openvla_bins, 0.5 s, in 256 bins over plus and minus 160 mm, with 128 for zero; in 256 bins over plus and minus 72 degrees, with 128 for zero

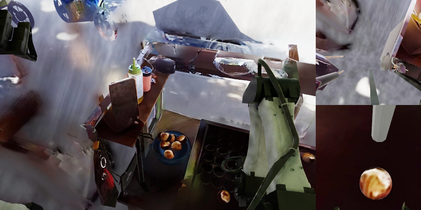R 384 328 743, 78 44 45, 2 69 -72, 59. L -288 -93 450, 1 31 95, 100 -3 0, 92. Camera 542, -3 -72 -70

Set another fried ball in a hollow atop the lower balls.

129 128 129 128 128 128 162 128 128 128 128 128 128 255
